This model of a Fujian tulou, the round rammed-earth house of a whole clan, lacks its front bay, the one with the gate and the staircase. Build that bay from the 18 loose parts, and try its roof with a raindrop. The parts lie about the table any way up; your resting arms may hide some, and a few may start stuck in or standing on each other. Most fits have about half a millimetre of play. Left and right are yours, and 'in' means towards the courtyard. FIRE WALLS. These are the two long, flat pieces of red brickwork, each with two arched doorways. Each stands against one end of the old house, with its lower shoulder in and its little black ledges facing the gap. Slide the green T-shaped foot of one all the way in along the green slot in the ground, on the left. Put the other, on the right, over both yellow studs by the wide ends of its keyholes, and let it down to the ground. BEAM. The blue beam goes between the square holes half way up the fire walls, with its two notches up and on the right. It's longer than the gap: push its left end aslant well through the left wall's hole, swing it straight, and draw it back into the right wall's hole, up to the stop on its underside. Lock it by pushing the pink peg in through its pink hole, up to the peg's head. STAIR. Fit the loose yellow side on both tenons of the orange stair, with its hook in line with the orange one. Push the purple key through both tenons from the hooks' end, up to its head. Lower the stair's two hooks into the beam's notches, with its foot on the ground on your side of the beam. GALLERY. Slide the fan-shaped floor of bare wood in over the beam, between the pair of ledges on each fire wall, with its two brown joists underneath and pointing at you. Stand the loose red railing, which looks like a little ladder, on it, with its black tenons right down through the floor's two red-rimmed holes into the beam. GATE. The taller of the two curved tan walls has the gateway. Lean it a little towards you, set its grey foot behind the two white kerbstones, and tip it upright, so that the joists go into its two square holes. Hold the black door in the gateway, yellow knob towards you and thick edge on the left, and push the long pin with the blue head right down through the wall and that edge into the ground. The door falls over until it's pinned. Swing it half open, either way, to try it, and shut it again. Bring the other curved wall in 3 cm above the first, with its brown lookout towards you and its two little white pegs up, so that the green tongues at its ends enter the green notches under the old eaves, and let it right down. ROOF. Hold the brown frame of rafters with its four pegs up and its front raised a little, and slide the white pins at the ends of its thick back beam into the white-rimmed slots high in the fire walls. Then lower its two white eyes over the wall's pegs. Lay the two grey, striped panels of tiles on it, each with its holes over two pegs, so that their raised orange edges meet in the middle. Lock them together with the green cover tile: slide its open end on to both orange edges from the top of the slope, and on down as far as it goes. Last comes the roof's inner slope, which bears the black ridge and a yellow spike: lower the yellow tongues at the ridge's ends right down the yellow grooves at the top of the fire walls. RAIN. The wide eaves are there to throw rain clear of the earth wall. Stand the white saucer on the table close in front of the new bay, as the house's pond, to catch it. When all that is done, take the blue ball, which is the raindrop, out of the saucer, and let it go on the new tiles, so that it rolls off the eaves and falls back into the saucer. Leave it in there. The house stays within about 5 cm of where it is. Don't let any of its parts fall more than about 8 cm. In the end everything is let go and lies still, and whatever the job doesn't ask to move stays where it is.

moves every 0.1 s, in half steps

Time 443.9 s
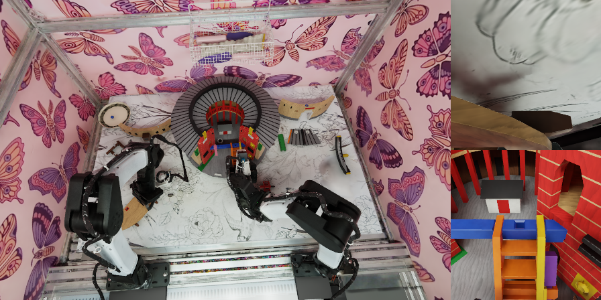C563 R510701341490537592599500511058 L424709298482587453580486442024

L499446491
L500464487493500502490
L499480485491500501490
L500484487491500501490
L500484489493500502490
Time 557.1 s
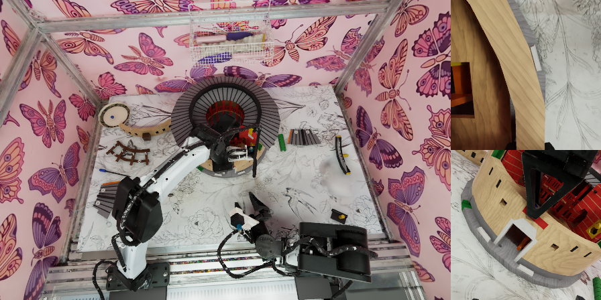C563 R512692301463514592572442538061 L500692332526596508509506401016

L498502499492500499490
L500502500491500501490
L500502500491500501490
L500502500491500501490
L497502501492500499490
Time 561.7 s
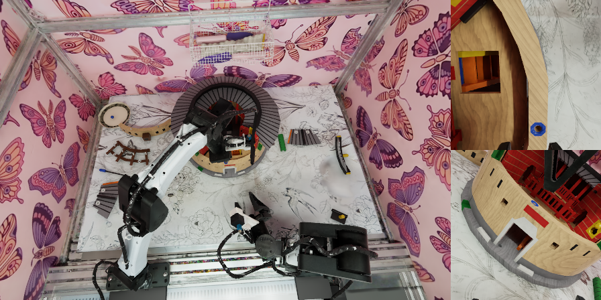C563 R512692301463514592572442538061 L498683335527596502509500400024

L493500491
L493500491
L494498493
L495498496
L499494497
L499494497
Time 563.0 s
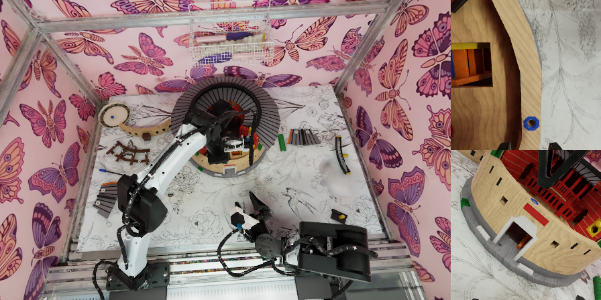C563 R513693303465516592573443537061 L496682333526597500509498400024

R529540560471514504500 L461450449495500502500
R534538564469516508500 L455440443
R531540554471514508500 L460444449
R537540550471516510461 L459456457495490502500
R542538548470518512461 L456470464495482502500
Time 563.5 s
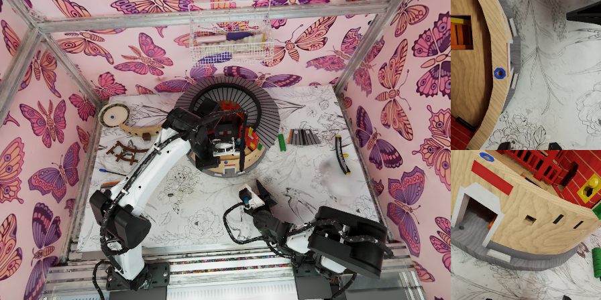C563 R522699317478529593581452533034 L488670324526596501511498401024

R543528546472518513479 L457482471492478504500
R548526544472520517500 L453494489495470502500
R553530541470522517500 L454504504496462500500
R548528533473520515500 L458514510497462501500
R553526530474520518500 L459518519497460501500
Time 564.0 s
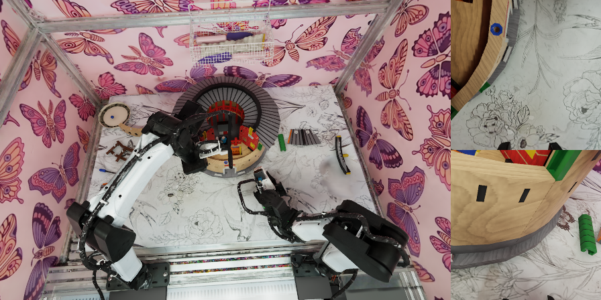C563 R534703327492541591590464524023 L479668321526597502528494404024

R558526528473522520500 L456520520499456502500
R549522523476520519500 L463518520499462502500
R552520520477522521500 L456520520499458502500
R558520517476524523500 L453520523499454502500
R545516511480520520500 L459518519499462502500
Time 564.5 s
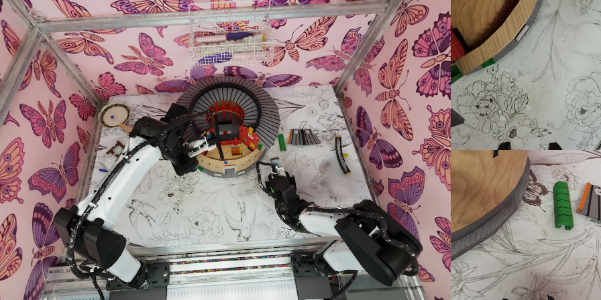C563 R548706333503552585597477510023 L469672322525597505551491414024

R554514510479524522500 L454518521499458504500
R557516507478526526500 L452520520499456504500
R544512504482520521500 L460520517499464504500
R549512499481524523500 L453520517499460504500
R551514494480526525500 L450522520499456504500
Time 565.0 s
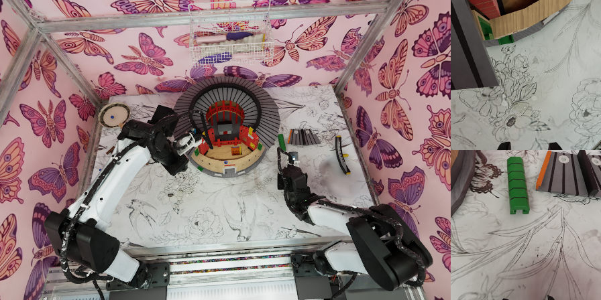C563 R559709335511562578599489495023 L461675323522597507569489428024

R567512491478534530500 L437526519499448504500
R576510490479538533500 L432528522497442503500
R569512481478538535500 L431528523497442503500
R564512477478538535500 L431526523499442504500
R558510471480538535500 L432526522498442506500
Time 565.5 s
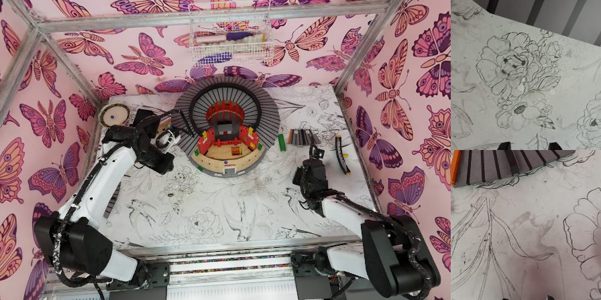C563 R576710333518573566595505468023 L447680325519598510589487456024

R555508467480538535500 L430526521496442505500
R552506464482538536500 L430526521496442505500
R549504461482538536500 L428530520496442505500
R543502459485536535500 L429532518494442504500
R538500456487536536500 L429532518493442506500
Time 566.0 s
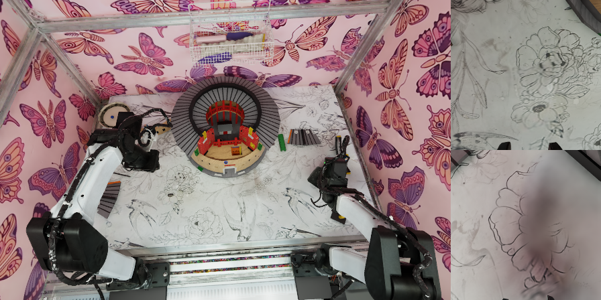C563 R589711328520582554579519442023 L434683327514598513599487490024

R532500454487536536500 L429534518493442506500
R529498456487536536500 L430540516492442505500
R526496454489538536500 L428546516490442505500
R524494453489538534500 L425548517490442505500
R519492449490538537500 L426550515487442506500
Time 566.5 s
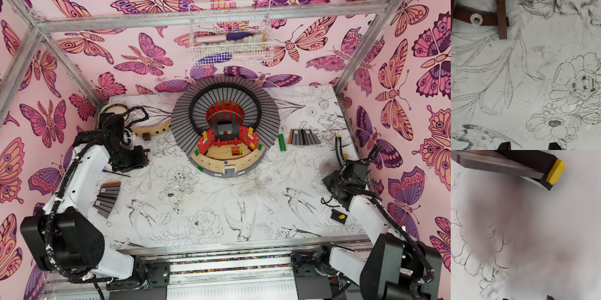C563 R599710320518588545556528422023 L421687329510598515596487525024

R517492449490540537500 L427550513487442506500
R513490447492540538500 L427548513487442506500
R509488448492540538500 L424546514488440504500
R505486446494542538500 L423542516490440505500
R503484448494542538500 L422538520491440507500
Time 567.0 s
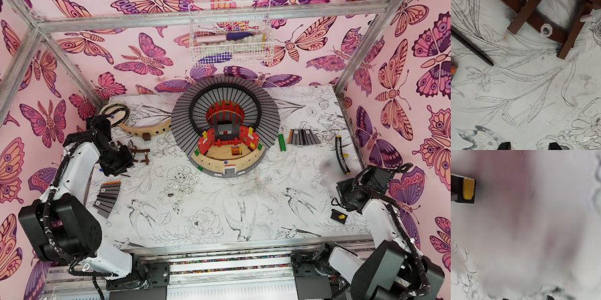C563 R605708311512592538525534410023 L408693329506599510581489557024

R498482448494542538500 L423534522491442507500
R496482449496542539500 L421534524491442507500
R490480452496542539500 L420536519491442507500
R489480451498542540500 L422538515489440507500
R485478456499540538500 L422538514489442507500
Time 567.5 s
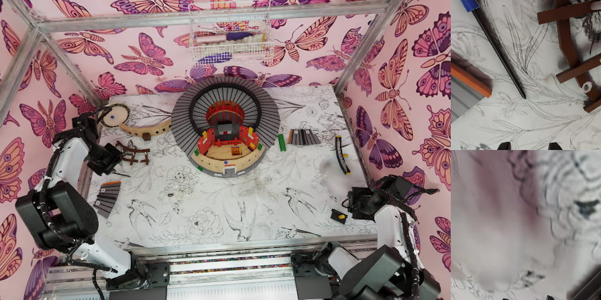C563 R608705302504593535491536407023 L394698332502600508557492582024

R484476458499538536500 L424538514489442507500
R479474460499538536500 L428538509487448506500
R478474462501538537500 L433538507487452506500
R474474460502540539500 L438536505488458504500
R472472462502542539500 L444536500488462504500
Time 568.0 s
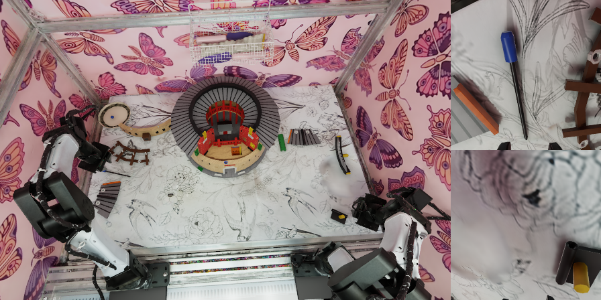C563 R609701295498593537460533414023 L382701335499600506531494595024

R468470465504542540500 L460530498488474504500
R468468467504542540500 L477526493488484504500
R469468469506544541500 L489522494488490504500
R466468472508544541500 L491522495489494502500
R466470477509542540500 L491522495488496504500
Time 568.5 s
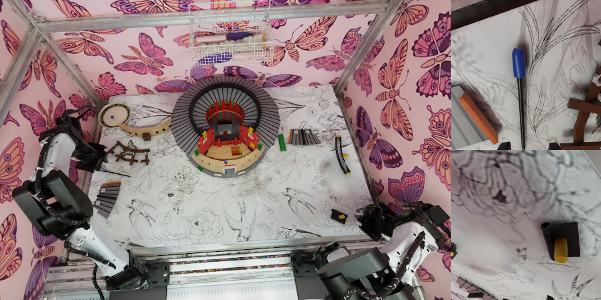C563 R609697288493591542431526432023 L379702336499600505523495597024

R465470478511542540500 L491522495488496504500
R470476482511542538500 L494520493490496503500
R473482486512542537500 L496512494493498502500
R474498488511538532500 L496502499
R476516489512536530500
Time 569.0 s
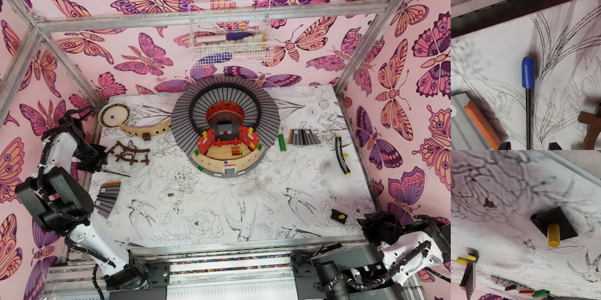C563 R609695284492587550412518456023 L378705335497600500521500598024

R469530493509526527500
R469532497507516522500
R473524503507508515500
R478520502506506513500
R478518500506506513500
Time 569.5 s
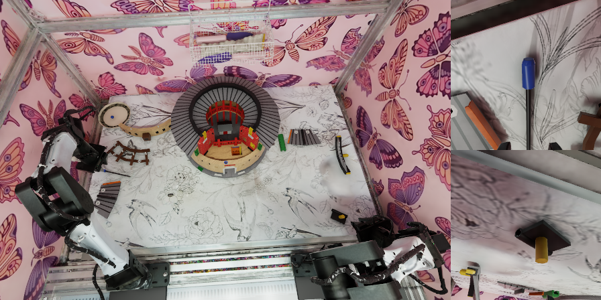C563 R607701283492585552407513465023 L378705335497600500521500598024

R477518500505506515500
R477518500503506514500
R474516501503504514500
R476512502504504512500
R478506502504502512500
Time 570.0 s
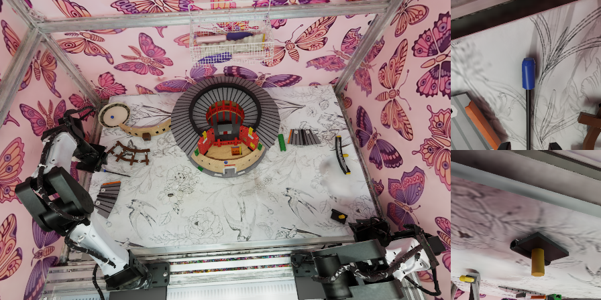C563 R606704282492584553406511467023 L378705335497600500521500598024

R478502502504502512500
R478500502504502512500
R478500502504502512500
R478500502504502512500
R478500502502500511500
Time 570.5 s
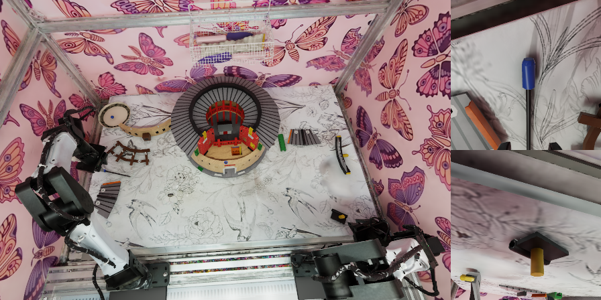C563 R605704283491584554406510468023 L378705335497600500521500598024

R480500501500500511500
R487500500500500506500
R492500499
R496500499
hold
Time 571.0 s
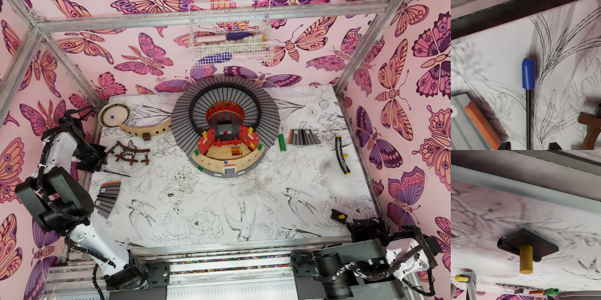C563 R603704283488583554405507468023 L378705335497600500521500598024

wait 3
L500514504504500501500
L496526509506502502500
L497542507
L497552503
L501552498500500500500
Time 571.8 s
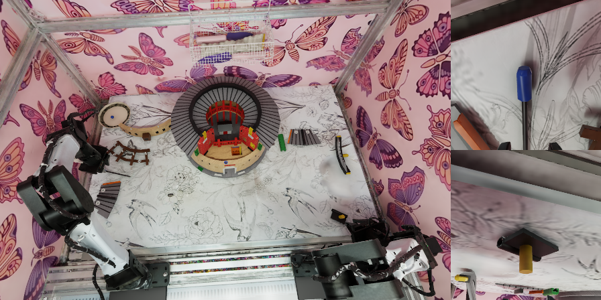C563 R603704283488583554405507468023 L378710335497600502522499598024

L501548498
L500538500
L501532498500500500500
L501526498
L501524496
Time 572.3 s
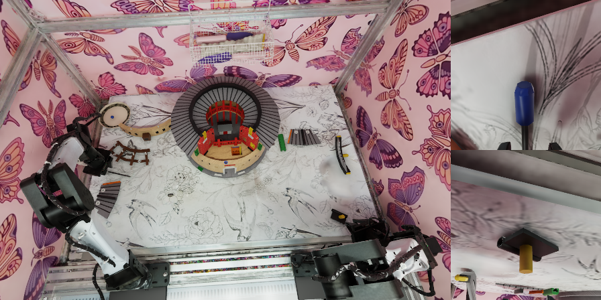C563 R603704283488583554405507468023 L378715335497600501522499598024

L502520494
L502518494
L502516494
L502514494
L503514493
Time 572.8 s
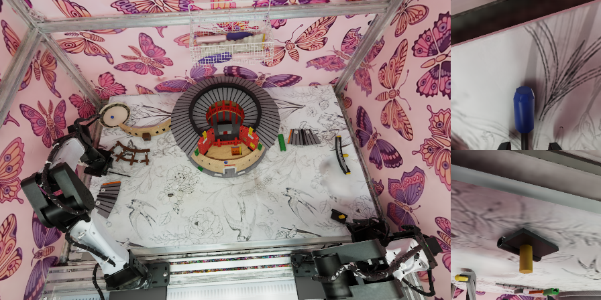C563 R603704283488583554405507468023 L378716335497600502522499598024

L503512493
L503512493
L502508494
L501504498498502499476
L500502500500502500476
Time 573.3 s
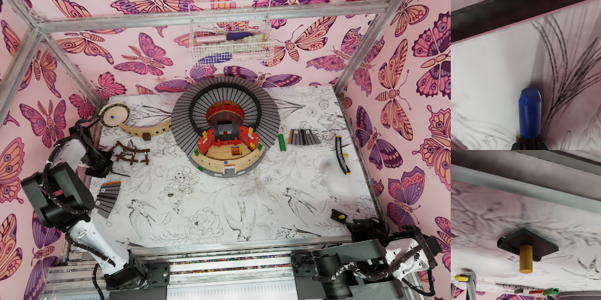C563 R603704283488583554405507468023 L378718335497600501522500598006

L500500500500500500492
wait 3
L501490498
L501482496498500499497
L501466498
L501452498
L499438502
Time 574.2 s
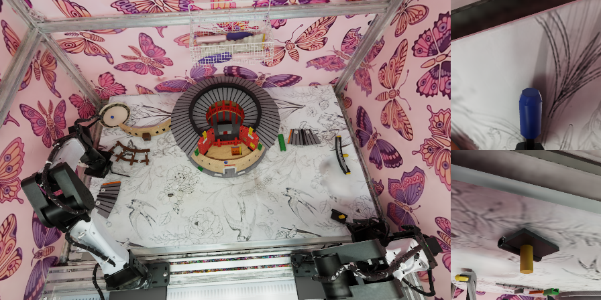C563 R603704283488583554405507468023 L379716334498600499522501598004

L499428504
L499438502
L500450500
L500460500
L499462502506500502497
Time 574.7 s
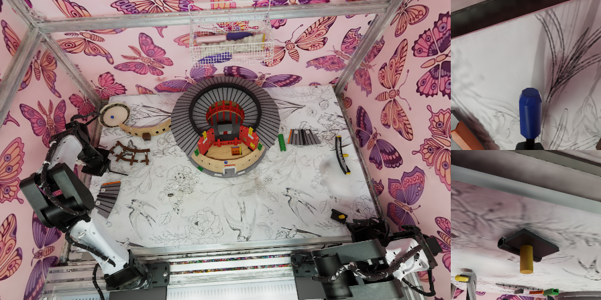C563 R603704283488583554405507468023 L379713334499600497522503598004

L498462506507500503497
L498462506507500503497
L498464506507500505497
L498472506505500504497
L498486506
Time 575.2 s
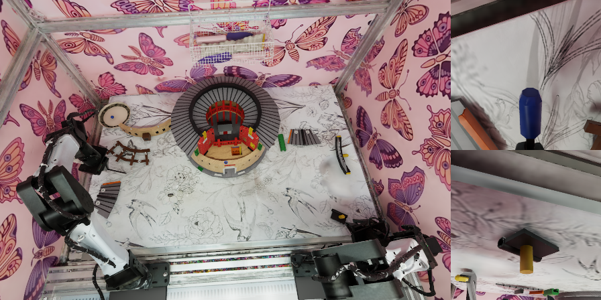C563 R603704283488583554405507468023 L378708335498600501522500598004

L499498502
L499504497
L499504497
L498504499
L500504500
L500504500
L499504497
L498504499
L498504499
hold
R505506508503500499500
R509512516504500495500
R507520520
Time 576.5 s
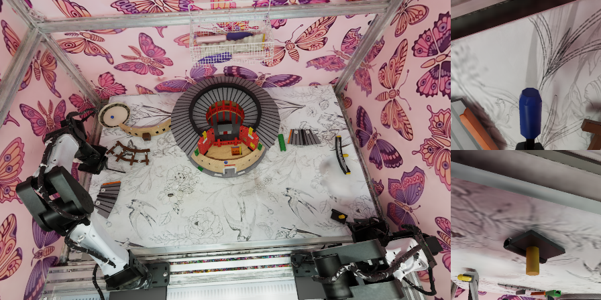C563 R604704284490583555406510468023 L378707335497600501522500598004

R500526522
R499526521
R499526521
R499526519
R497524518
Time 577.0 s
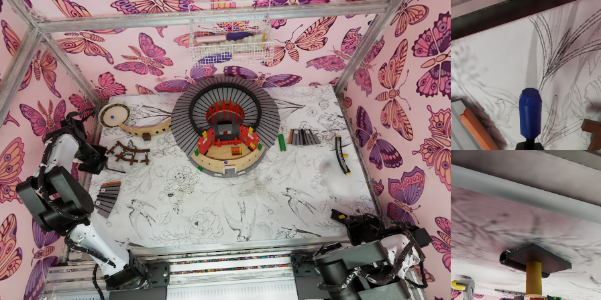C563 R604709287490583555406510467023 L378707335497600501522500598004

R496522516503504503500
R495520513500502504500
R496518511
R495516509
R493514506
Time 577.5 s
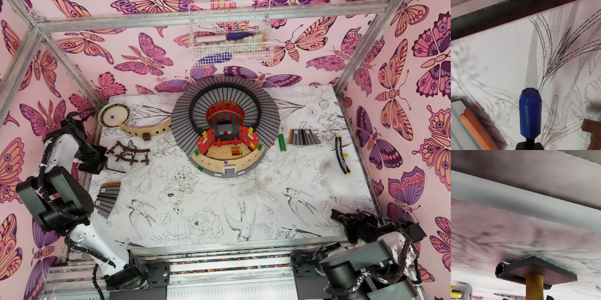C563 R603712289489583555406510467023 L378707335497600501522500598004

R494514504
R492512504
R493510502500500504500
R493508502
R494508500
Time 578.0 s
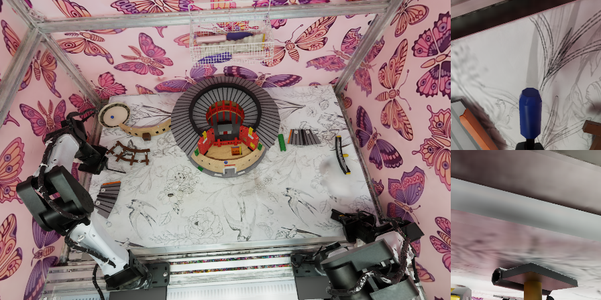C563 R603713290489582555406509468023 L378708335497600500522500598004

R494506500
R494504500
R494504500
R494504500
R496504500499500502477
R497502501499500502477
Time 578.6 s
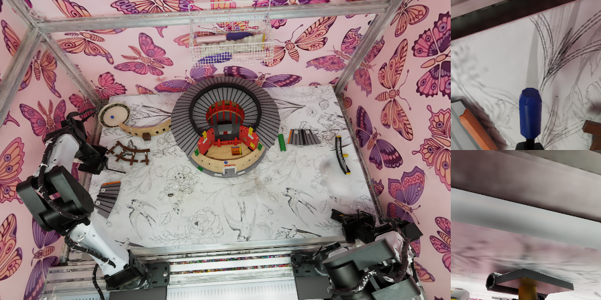C563 R602714289488583555406508468011 L378708335497600500522500598004

R499500502500500500489
R499500502500500500489
R499500502500500500489
R496490500499500502490
R493482497499500504490
R494464498
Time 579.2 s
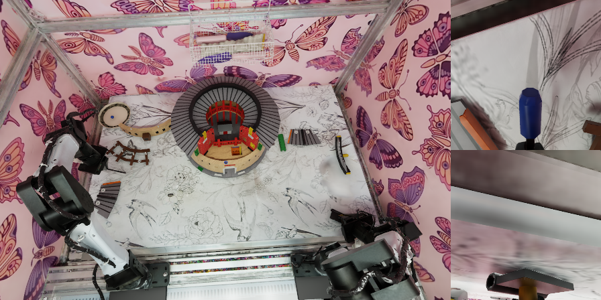C563 R601713289487583555406507467011 L378708335497600500522500598004

R500448500
R507436503501500498490
R506434502501500498490
R498454499
R494472498
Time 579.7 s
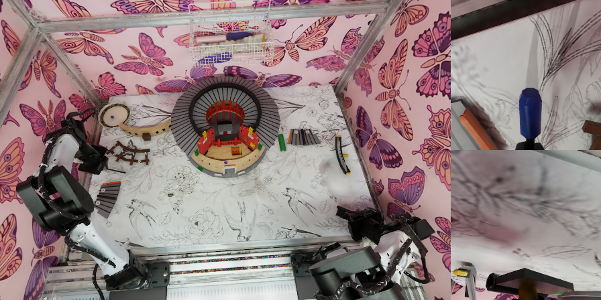C563 R603704290489582556406510467011 L378708335497600500522500598004

R493488497
R498488499
R502488501
R504488501
R504490501
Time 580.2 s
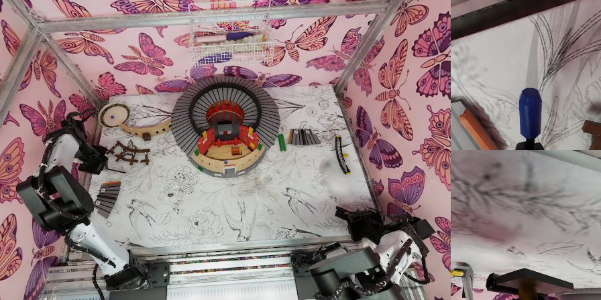C563 R602703290487583555406507467011 L378708335497600501522500598004

R504492501
R502496501
hold
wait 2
R502498505501492492490 L514484507510508502497
R504498508499484485490 L530470518518516504497
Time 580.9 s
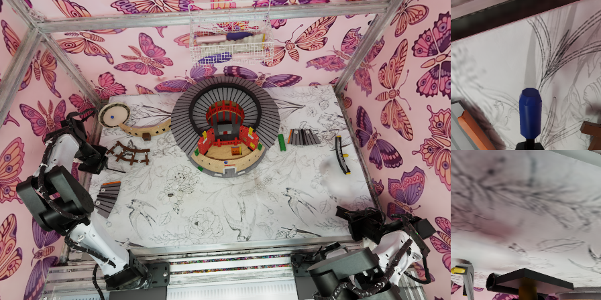C563 R602702290487583555406508466011 L378708335497600502523499597004

R505496515498474476490 L549450516527524508497
R509496516499468470490 L568426517535530509497
R512498513498474471490 L556424517533524508497
R512498513498474471490 L554424516533524508497
R513498516497470469490 L556434510531526507497
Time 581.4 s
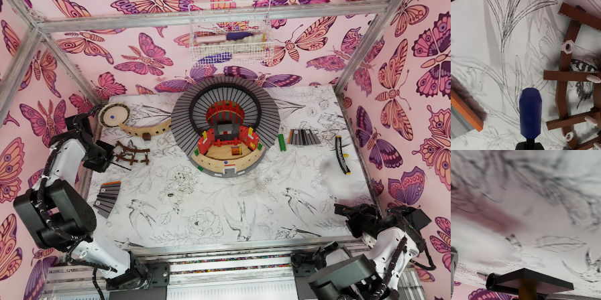C563 R600701293488584552415518451011 L388698337493598518537486592004

R513496516499472470490 L558448500526524505497
R515496516499472468490 L563438502530526505497
R515496518500470466490 L564432505534528506497
R515496516499472470490 L558440505529526507497
R516494519499470468490 L562436506531526507497
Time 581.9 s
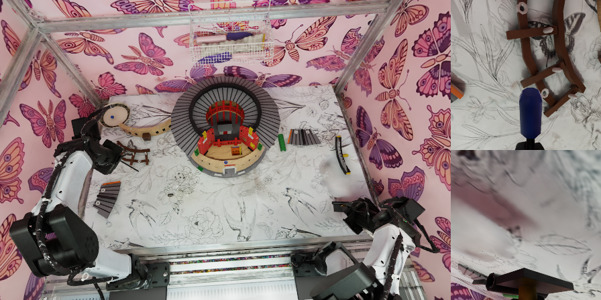C563 R599700296490586550429529436011 L400688337493594533552475582004

R518494520500468466490 L564434505533528508497
R515496518501472468490 L558444500528524506497
R516496521501472468490 L561436502532526506497
R517494523500470466490 L562434506534528506497
R518492522501472468490 L557446502529526507497
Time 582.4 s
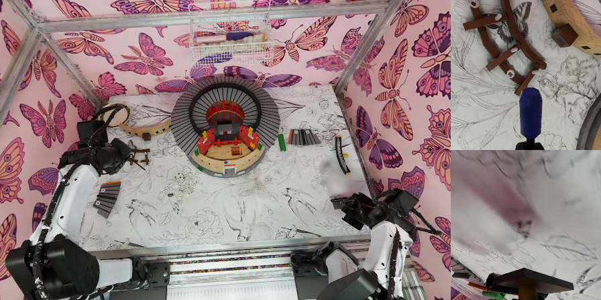C563 R599700299493587548447537424011 L411678336495587548564466568004

R516492525504474467490 L561438504531528507497
R514492526506476468490 L564434505536528507497
R510492525504478472490 L557442502532526506497
R490494526512480473490 L561436504536526507497
R469498527517482472490 L564432507538528508497
